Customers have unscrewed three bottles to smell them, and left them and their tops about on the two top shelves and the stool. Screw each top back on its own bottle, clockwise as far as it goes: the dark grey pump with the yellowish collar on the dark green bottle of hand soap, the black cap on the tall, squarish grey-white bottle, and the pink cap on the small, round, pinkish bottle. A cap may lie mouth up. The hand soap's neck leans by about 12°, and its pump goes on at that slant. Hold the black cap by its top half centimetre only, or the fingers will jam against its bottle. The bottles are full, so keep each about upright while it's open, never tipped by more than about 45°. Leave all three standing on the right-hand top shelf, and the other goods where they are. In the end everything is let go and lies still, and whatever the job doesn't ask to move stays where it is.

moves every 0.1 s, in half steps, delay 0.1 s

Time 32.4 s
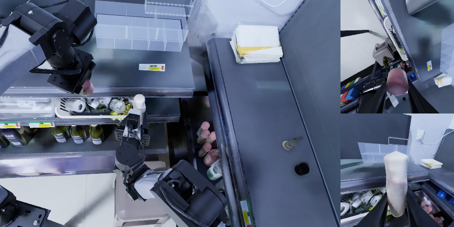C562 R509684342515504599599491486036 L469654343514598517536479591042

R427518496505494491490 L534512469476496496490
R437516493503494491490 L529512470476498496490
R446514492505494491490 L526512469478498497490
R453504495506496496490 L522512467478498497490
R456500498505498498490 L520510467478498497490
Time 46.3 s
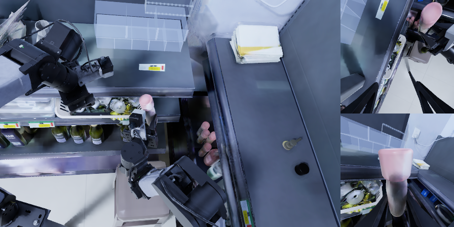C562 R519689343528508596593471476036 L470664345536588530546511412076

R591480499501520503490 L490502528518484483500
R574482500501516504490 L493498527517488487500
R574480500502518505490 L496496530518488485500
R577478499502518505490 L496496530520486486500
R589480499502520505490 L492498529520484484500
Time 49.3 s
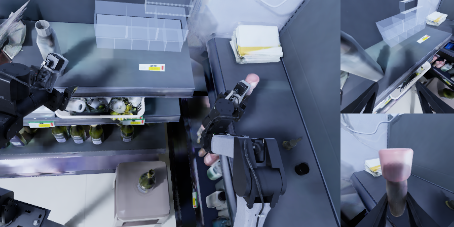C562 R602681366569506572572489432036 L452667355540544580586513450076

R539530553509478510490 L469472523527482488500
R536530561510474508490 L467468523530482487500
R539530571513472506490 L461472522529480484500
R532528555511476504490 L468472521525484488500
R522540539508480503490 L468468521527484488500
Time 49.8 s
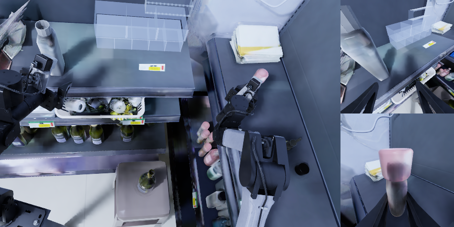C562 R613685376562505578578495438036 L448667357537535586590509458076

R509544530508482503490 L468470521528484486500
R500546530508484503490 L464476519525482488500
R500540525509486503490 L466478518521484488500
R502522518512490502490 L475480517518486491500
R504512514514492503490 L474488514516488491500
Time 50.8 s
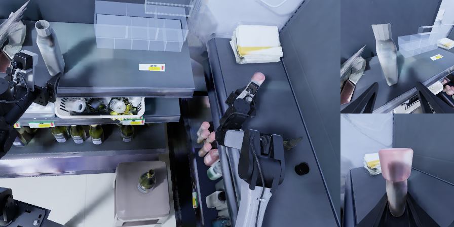C562 R616697380557508582582494443036 L441663359530518594595501470076

R500510506515494501490 L478488509515490494500
R501510504512496502490 L480492508511490498500
R501510504510494501490 L484496505509492499500
R499510504510494501490 L485498506508492501500
R501510504510496501490 L485500506506492500500
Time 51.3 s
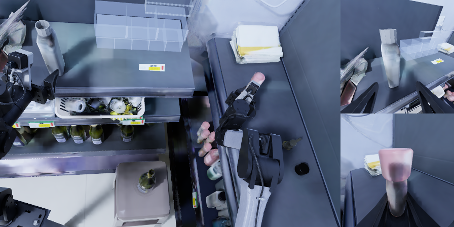C562 R616697381557506582582495444036 L439662360528513595596499472076

R499510504510496501490 L485502506506492502500
R499508502508496503490 L486502504506494502500
R500508500504496501490 L488494504506494502500
R498508499 L492492504506496502500
R498508499 L497492503
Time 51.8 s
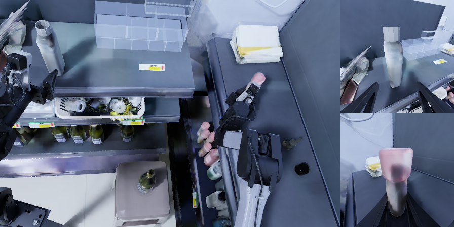C562 R617697381555503583583498445036 L438663361526512596597499474076

R498508499
R498508499
R498508499
R498508499
R498508499
R498508499
R498508499
R500504500497500501530
R500502500497500501530
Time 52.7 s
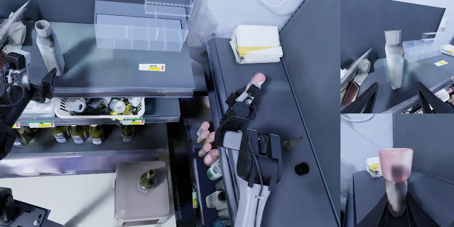C562 R617697381555502584584499445037 L437662361525510596597500475076

R500502500497500501526
hold
hold
hold
R485494476
R468484451
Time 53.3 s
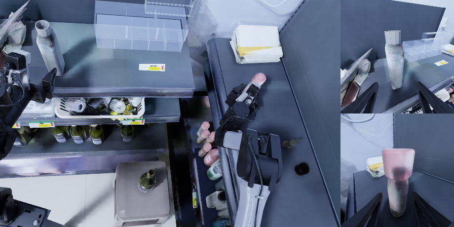C562 R616698381555502584584499446064 L437662361525510596597500475076

R454474431
R474442434487502502500
R497428442477502505500
R527420446470504509500
R543422449464504511500
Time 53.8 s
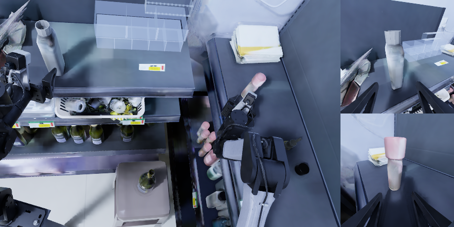C562 R612698370553515584585495447064 L437662361525510596597500475076

R558450442459502515500
R559484433449500519500
R555506426444496523500
R550510422443494525500
R545502418447492526500
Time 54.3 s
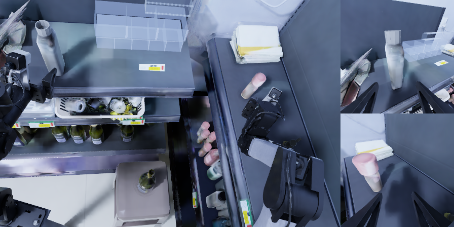C562 R625689360552539576584491447064 L437662361525510596597500475076

R545490418451490526500
R528476442466490518500
R526468443471490517500
R525468439471490517500
R522464442474490514500
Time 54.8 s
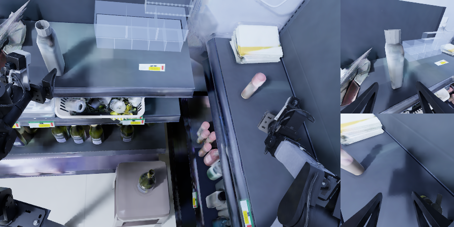C562 R634693346542566562586491450064 L437662361525511596597500475076

R534458431474494514500
R532458424473494516500
R528460429475492517500
R528462423475494517500
R528466419473492516500
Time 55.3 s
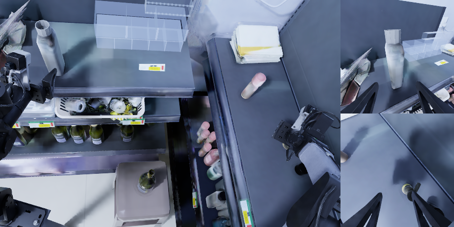C562 R643692333533581549587494451064 L437662361525511596597500475076

R523468421473492516500
R527470421471490516500
R525476422471490517500
R520488424469490517500
R506502441473490516500
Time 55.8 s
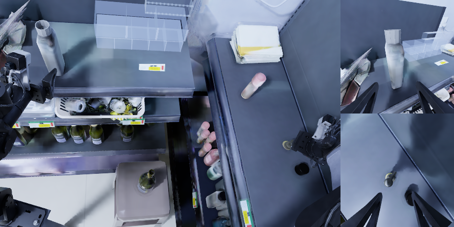C562 R653688320525589538587496451064 L437662361525511596597500475076

R496518444473490516500
R493518451475488517500
R498510455478490514500
R503502459483492511500
R500500462484492509500
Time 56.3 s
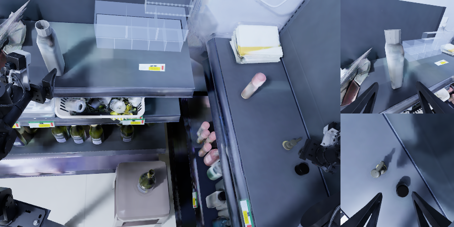C562 R656689312518595527588497454064 L437662361525511596597500475076

R498500468486492510500
R497502472486492510500
R497502472486492510500
R495502471486494510500
R494500475489494509500
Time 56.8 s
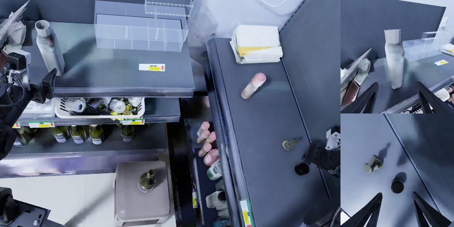C562 R658690309514596522589497455064 L437662361525511596597500475076

R490498480491494508500
R489498483492494506500
R490498486494494504500
R491496489494496504500
R491496489494496504500
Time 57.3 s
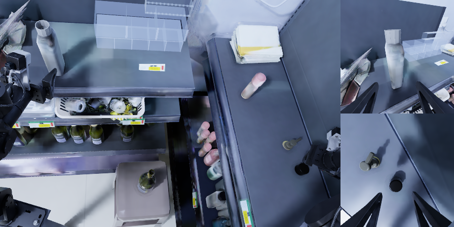C562 R659690307513597521590498456064 L437662361525511596597500475076

R493496489497496503500
R494500492
R496500494
R497500497
hold
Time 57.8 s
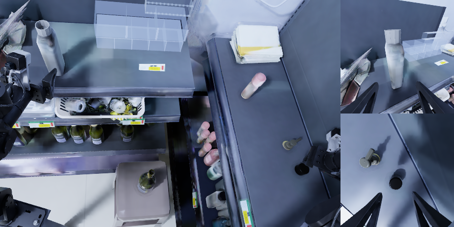C562 R658690306511598519590498457064 L437662361525511596597500475076

hold
hold
R492518506492498506500 L502510511506488500500
R485534512484496509500 L507522523511476499500
R490542511480496516500 L507524530518466498500
R494546504477498518500 L499510527528458497500
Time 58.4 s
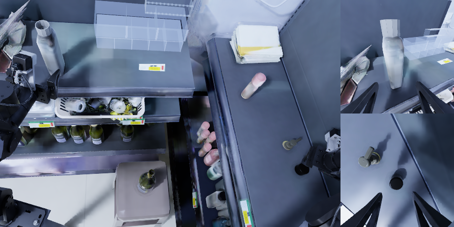C562 R658692306508598516591500458064 L440667363522513597597502478076

R497538497478500516500 L482484534534458493500
R497528490481502513500 L476466540536462489500
R498520489484502509500 L474450540534468486500
R498518489487502506500 L482438540532478486500
R501522492490502503500 L488442534525486488500
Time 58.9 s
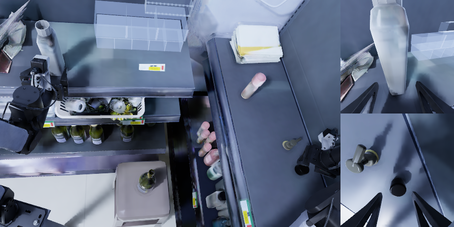C562 R658697307498600508591505459064 L440674371505506600600505495076

R504524493492502499500 L490458528518492489500
R506526496492504499500 L492472525513494492500
R506526496494504498500 L493480521509496492500
R508528494494502498500 L491482520509496492500
R508530496494502498500 L491480520509496492500
